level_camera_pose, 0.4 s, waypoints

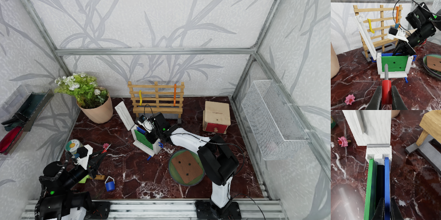R -113 778 467, -60 70 39, 56 2 83, 6. L -287 668 297, 57 21 80, 82 0 -58, 12. Camera 898, -1 78 63, 100 1 0
R472695367440570539556502583006 L428667324557521580582500442012

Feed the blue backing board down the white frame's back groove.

R473695367441571539556501583017 L428667324557521579581500442000
